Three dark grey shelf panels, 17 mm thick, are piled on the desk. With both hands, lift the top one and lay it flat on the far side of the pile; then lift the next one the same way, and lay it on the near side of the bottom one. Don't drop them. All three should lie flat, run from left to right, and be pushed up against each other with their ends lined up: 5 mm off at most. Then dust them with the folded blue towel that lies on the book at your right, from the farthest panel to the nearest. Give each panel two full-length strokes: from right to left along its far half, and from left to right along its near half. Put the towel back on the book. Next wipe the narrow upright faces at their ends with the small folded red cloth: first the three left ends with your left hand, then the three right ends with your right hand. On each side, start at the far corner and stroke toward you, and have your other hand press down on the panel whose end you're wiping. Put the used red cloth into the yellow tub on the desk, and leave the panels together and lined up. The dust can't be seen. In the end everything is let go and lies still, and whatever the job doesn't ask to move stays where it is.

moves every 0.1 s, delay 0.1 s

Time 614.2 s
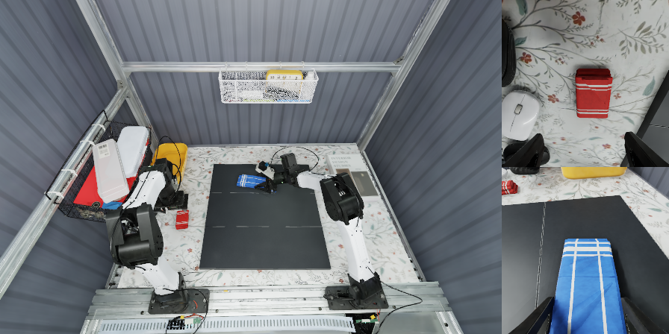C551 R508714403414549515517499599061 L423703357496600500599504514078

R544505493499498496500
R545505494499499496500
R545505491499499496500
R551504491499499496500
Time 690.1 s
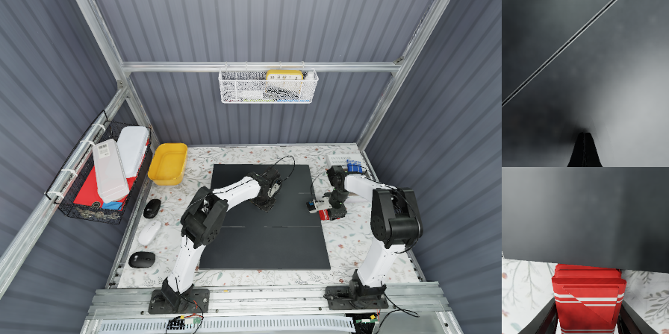C551 R587720362502600497492503600052 L515718372515597519577500436000

R495503468503500500500 L481524474489500509500
R496503468503500500500 L481524474489500509500
R496504468 L481524474489500509500
R496504481 L481524474489500509500
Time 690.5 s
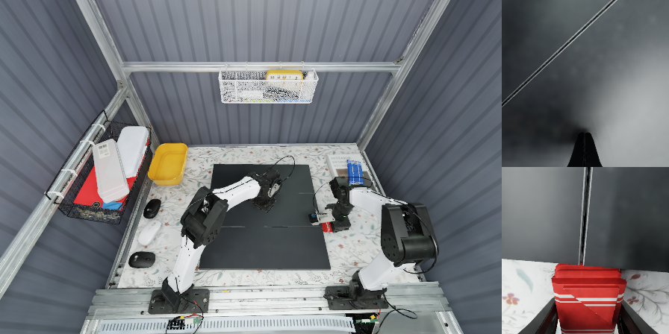C551 R587720349502600498492502600052 L515718372515597519577500436000

R496504495 L481524474489500509500
R500505503 L487512481493500505500
R505505504 L493500488497500502500
R505505504 L493498489497500502500
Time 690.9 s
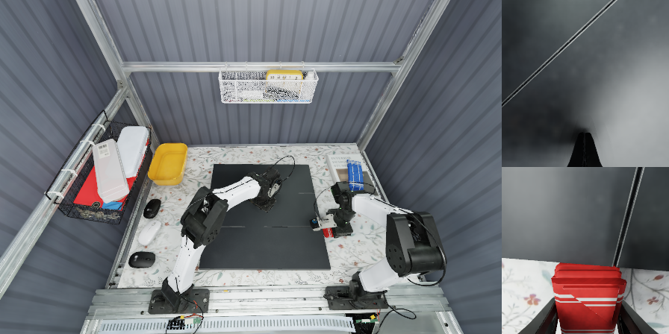C551 R587720345502600498491502600052 L515718372515597519577500436000

R504505504 L492493474496503503500
R501505503 L492487460496506504500
R499505502 L492483451495508504500
R500504502 L495484448496510503500
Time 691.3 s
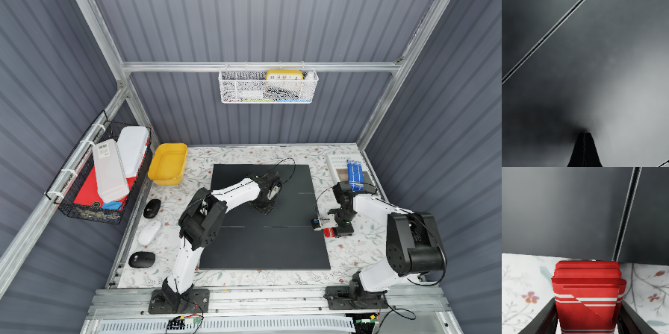C551 R588720345502600499492502600052 L515717367514598516575500434000

R500504502 L495487449497510503500
R500503502 L493493448497510503500
R500503501 L494495448497511503500
L494495449498511502500
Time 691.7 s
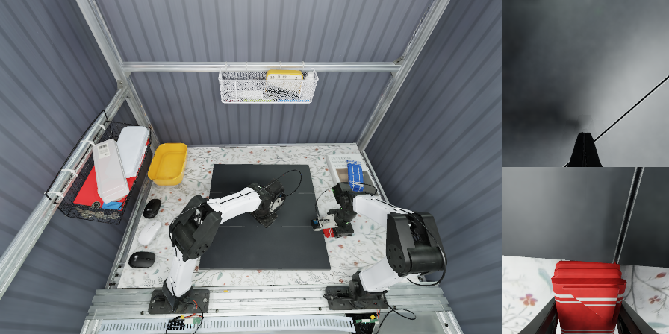C551 R588721345502600500491501600052 L515715352512598512568500427000

L495494451499511502500
R500501498 L496499452499510501500
R500501497 L497504454499510501500
R500501497 L496509457499509501500
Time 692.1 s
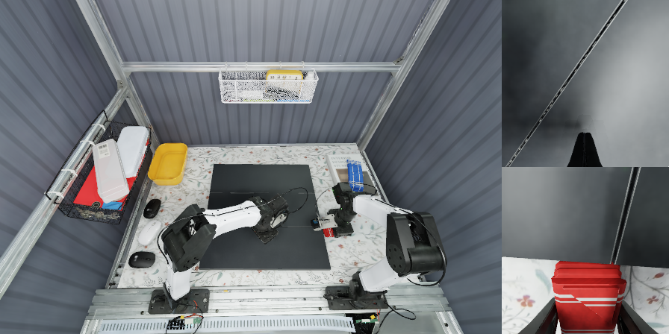C551 R588721345502600500491500600052 L514715336511599508559500419000

L496509472499506501500
L496507485
R499499500 L493507492499500501500
R498499500 L488511490497499503500
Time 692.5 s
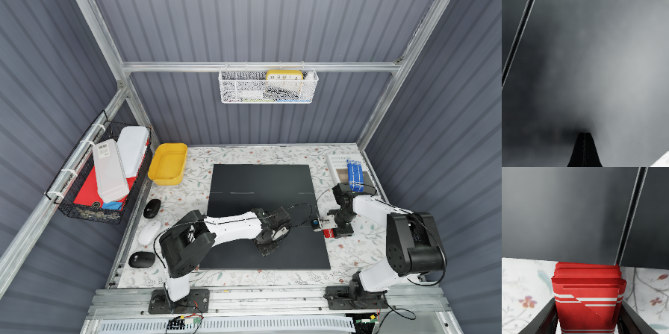C551 R588721345502600500491500600052 L515718328511599507552501415000

R494499500500501500500 L483515488496499506500
R491500500 L479519486494499508500
R491500485 L479519486494499508500
R494500470 L479519486494499508500
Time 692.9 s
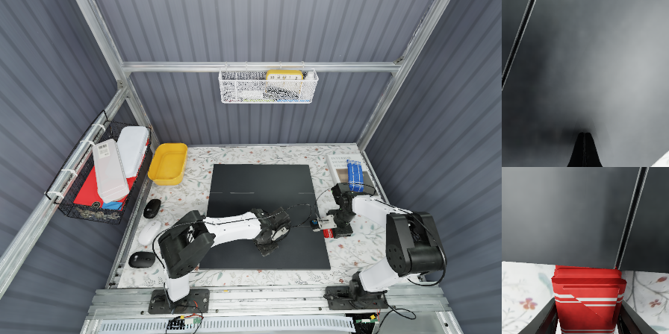C551 R587721345502600500491500600051 L515718328511599508552501415000

R497499464 L480519485494499508500
R497497461 L480519485494499508500
R497498459 L480519485494499508500
R497500459 L479519486494499508500
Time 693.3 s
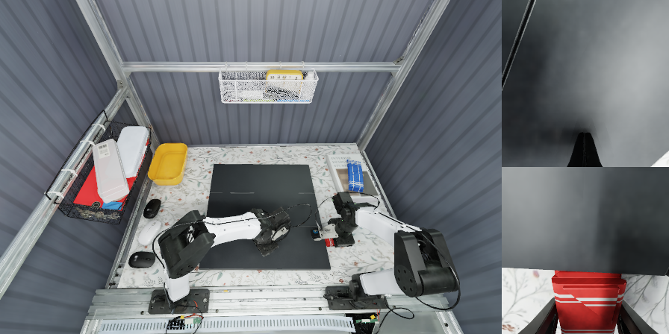C551 R586721334502600502492498600051 L515718328511599508552501415000

R498499456492503501500 L479519486494499508500
R498498458489504501500 L480519485494499508500
R497498464488504501500 L480519485494499508500
R497497465485504501500 L480519485494499508500
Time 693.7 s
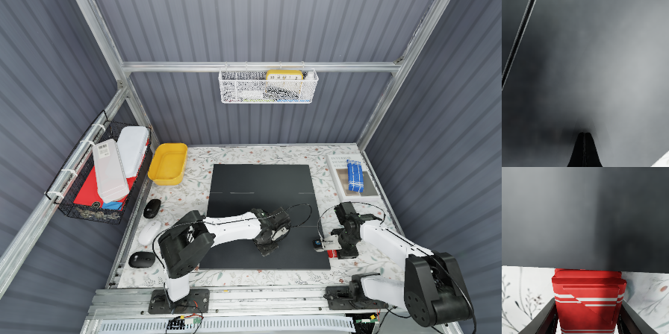C551 R587721324503600499494501600051 L515718328511599508552501415000

R497497467483504501500 L479519486494499508500
R497496468482504501500 L479519486494499508500
R497496475486503501500 L479519485494499508500
R496495480488503500500 L480519485494499508500
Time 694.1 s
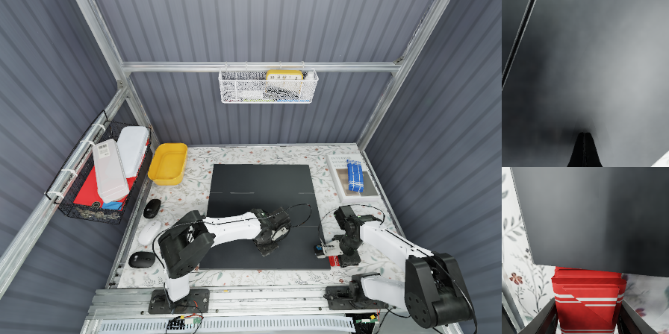C551 R587721316503599487497513599051 L515718328511599508552501415000

R496494483489503500500 L480519485494499508500
R497494484489503500500 L480519485494499508500
R497493485490503501500 L479519485494499508500
R497493485490502501500 L479519485494499508500
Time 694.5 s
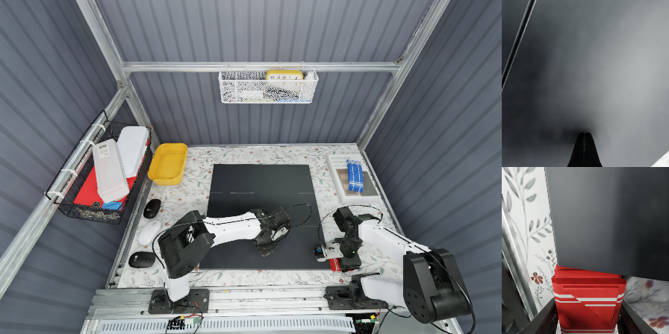C551 R587721312503598479499521598051 L515718328511599508552501415000

R497493485490502501500 L479519486494499508500
R497493487490503500500 L480519485494499509500
R497493490492502500500 L480519485494499509500
R497494493494502500500 L480519485494499509500
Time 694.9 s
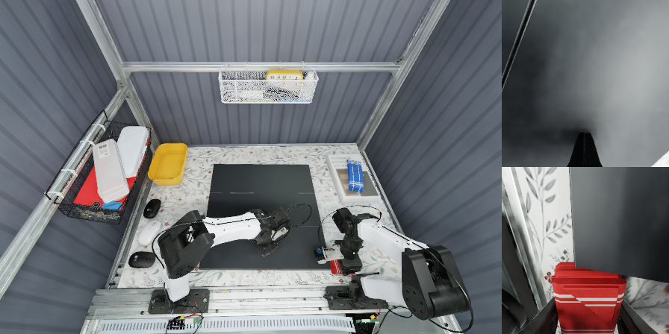C551 R587720309503596473500527596051 L515718328512599508552501415000

R497494494496502501500 L479519486494499509500
R497494495496501501500 L479519486494499509500
R497494495496501501500 L479519487494499509500
R497495496497501501500 L479519486494499509500
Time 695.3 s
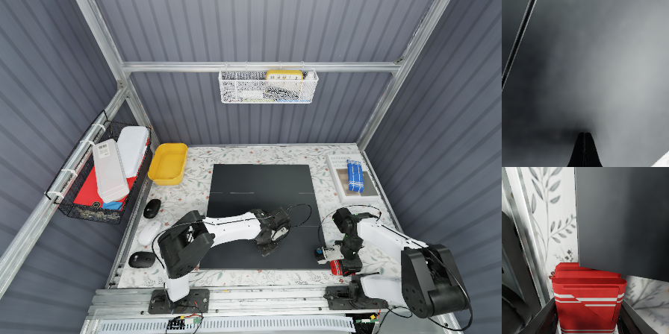C551 R586720308503596471501529596051 L515718328512599508552501415000

R498497497 L479519486494499509500
R498499498 L479519486494499509500
L479519486494499509500
L479519486494499509500
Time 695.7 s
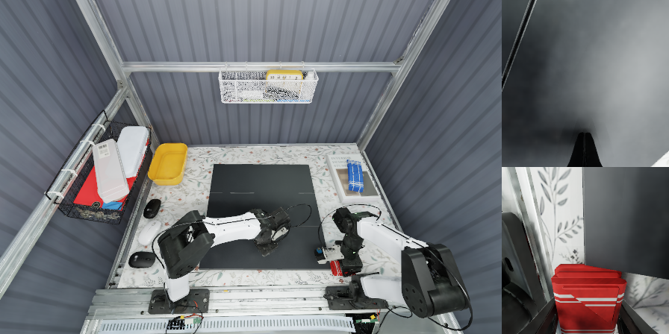C551 R586719307502595469502531595051 L515718328512599508552501415000

L479519486494499509500
L479519486494499509500
R502497501 L483512489495499506500
R505493503 L488504492497499504500
R508490504 L492498494498499502500
R511489506 L497491497499499500500
R506479505501500499500 L496480497
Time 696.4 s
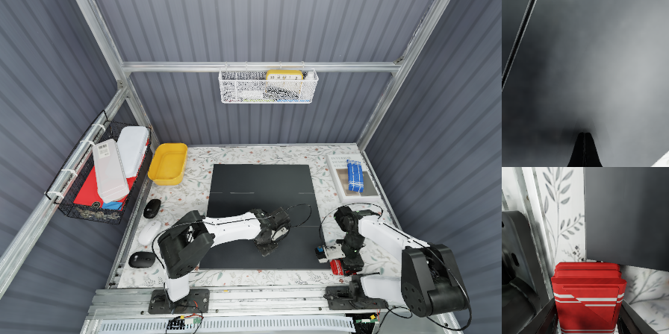C551 R587717308501595468502532595051 L515718328512599508552501415000

R501469504501500498500 L495470497
R486474505502507497500 L486467498499495500508
R474485504502514495500 L475469498498491501508
R466496504501520494500 L464478498497487502511
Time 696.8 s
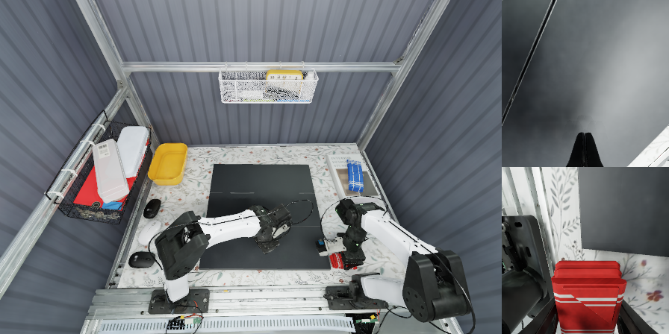C551 R584709311499595470504530595051 L515712329513599509554501416003

R463500508502525493500 L458487498496485503506
R461502514504528493500 L455494496495484504510
R459503519507529494500 L454497495495484504507
R458504522509530495500 L456496495495484504510
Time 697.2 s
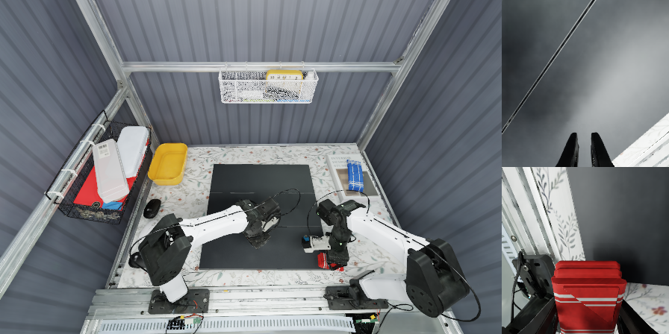C551 R571708310499595468521531593051 L505707331511599509565499424016

R457504524510530495500 L457495495495485503507
R455504525510530496500 L457495495495485503510
R454504526510529496500 L457497495495485503507
R453504527510529497500 L457497493495485503510
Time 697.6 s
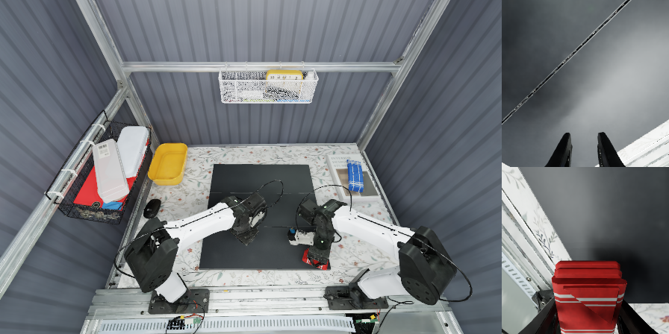C551 R558708313498596472544526586051 L494706333509599509577499436028

R453504527510529497500 L458497493495485503507
R453504527511529497500 L458497492495485503510
R453503527511528497500 L459497492495485503507
R452503528511528497500 L459497491494485503510
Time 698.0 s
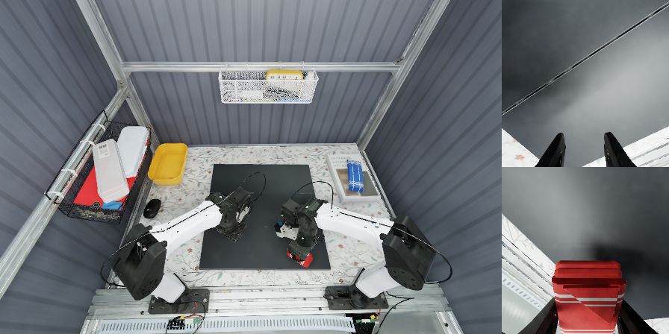C551 R544709317497597476564521574051 L482704335507599508586499449040

R453503529511528497500 L459497491494485503507
R454504529512528497500 L459498491494485502510
R455504529512527496500 L460498489494485502507
R455503529513527496500 L461498489494486502510
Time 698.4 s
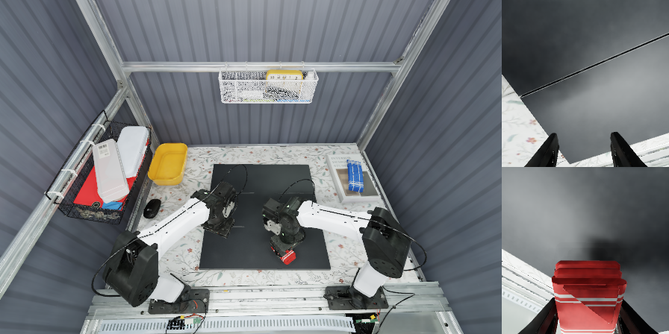C551 R530709320496598479580516557051 L471703337504600508593499464053

R454503530513527496500 L463498488494486502507
R456503529512527496500 L463498488494487502511
R457503528512527496500 L463498488493487502507
R460503527511527495500 L463498488493487502510
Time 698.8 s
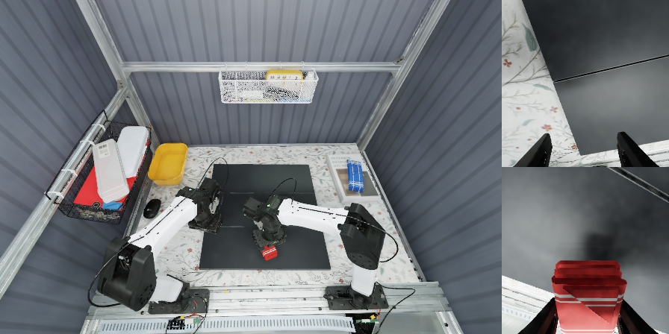C551 R514710324495599485592511538051 L459702339502600506598499481065

R461503525511526494500 L464497489494488501507
R461503525511526494500 L466496490495488501510
R462503525511526494500 L467494491495488501507
R478510521510520494500 L478494491496493501500
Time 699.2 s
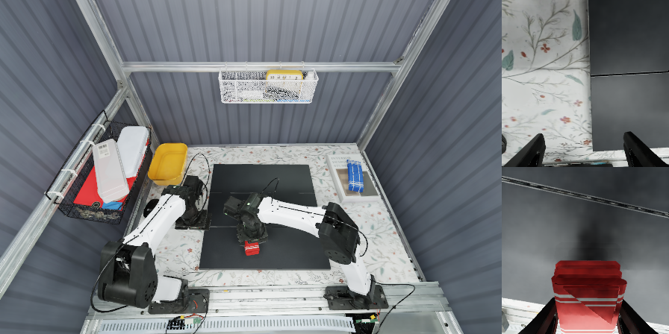C551 R499710328496599490598506516051 L447702339500600503600500498077

R493516518509513495500 L489494492497498500500
R505521515508508495500 L498496491497501500500
R504524516508505497500 L500497490497502500500
R503521516508503498500 L500497491497502500500
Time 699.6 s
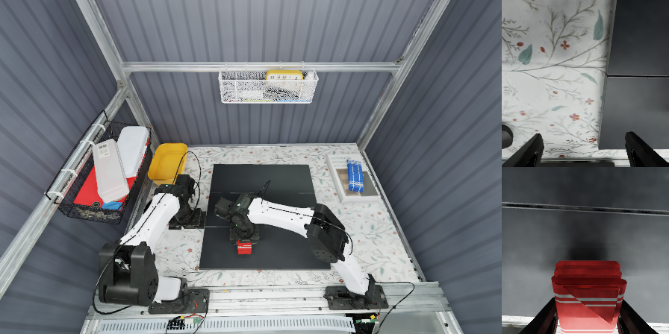C551 R495712329498600491600502504051 L443701339500600502600500504079

R500517517508502499500 L499497491
R498511518509501500500 L500497493
R498509518509501500500 L500498495
R499509518509501500527 L500498497
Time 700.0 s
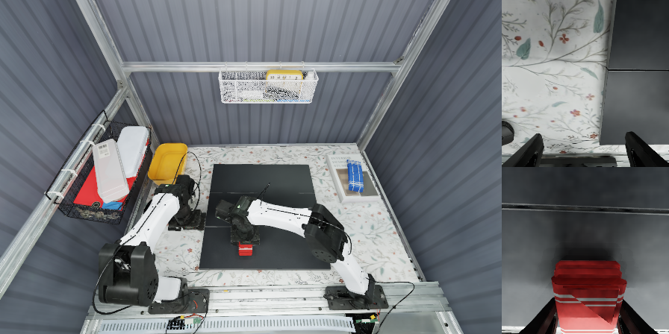C551 R495715329499600491600501503051 L443701337500600499600500502079

R499509517508501500527
R500507515507501500517
R500505512505501500500
R501503508504501499500
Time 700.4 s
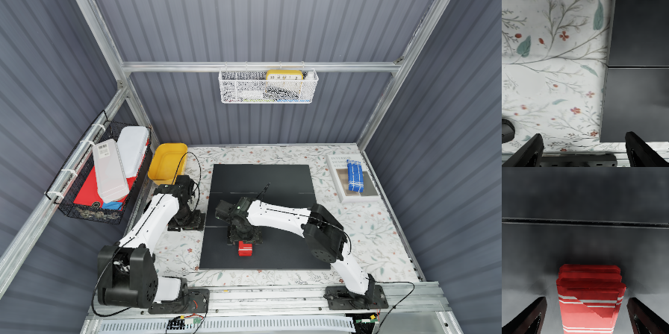C551 R495717331499600495600501504077 L443700337500600499600500502079

R500501505
R501491502
R501480501
R500470500
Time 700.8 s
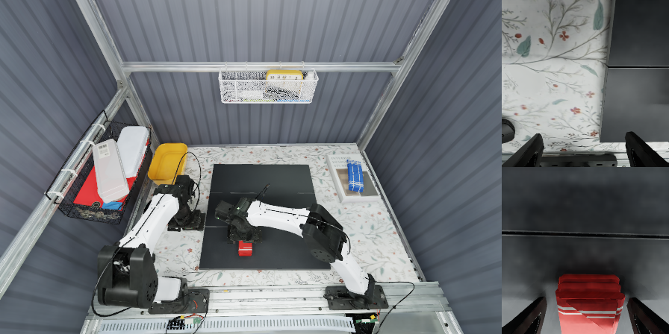C551 R495717333500600499600500503077 L443700337500600499600500502079

R500464500
R508460500 L505501500
R516458500500499500500 L509501500
R529464503501498500500 L513501500
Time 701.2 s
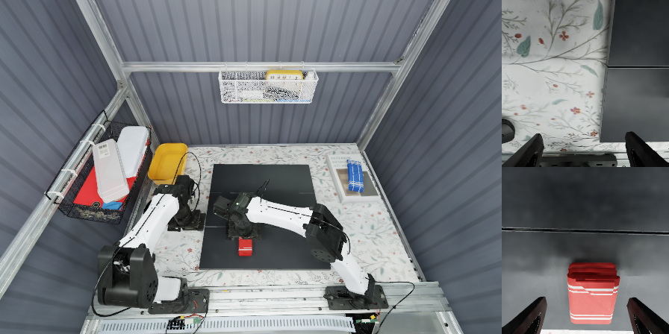C551 R495711334500600499600500503077 L444700337500600499600500501079

R537466507503497502500 L514502499
R544471509504496502500 L514502499
R541477512506495503500 L514502499500497500500
R537481514506494504500 L515503499500496500500
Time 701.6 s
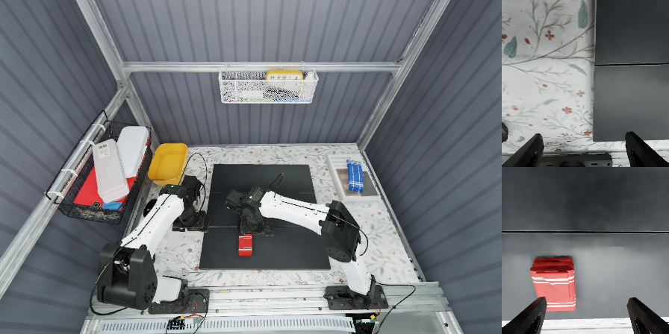C551 R507705336503600500600497502077 L448700336500600500600500499079

R534482514507493505500 L516503499500496500500
R534482515507493506500 L519504499500496500500
R534481515508492506500 L521504499500496500500
R533481515508492505500 L524505500499496500500
